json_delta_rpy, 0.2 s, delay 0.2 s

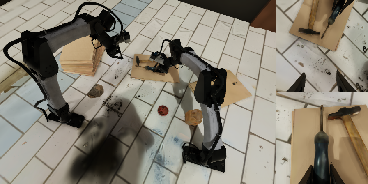R 448 -33 45, -1 65 -76, 100 5 3, 28. L 402 183 163, 21 -45 -87, -85 -52 6, 51. Camera -95 -56 721, 45 11 -88, 27 -96 2

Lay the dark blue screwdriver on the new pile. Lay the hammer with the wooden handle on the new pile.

{"right": {"position": {"x": -0.6, "y": 0.8, "z": -1.1}, "rotation": {"roll": 0.0, "pitch": -0.2, "yaw": -0.1}, "grip": 0.23}, "left": {"position": {"x": -30.6, "y": 35.9, "z": 12.1}, "rotation": {"roll": 2.2, "pitch": 1.1, "yaw": 3.1}, "grip": 0.57}}
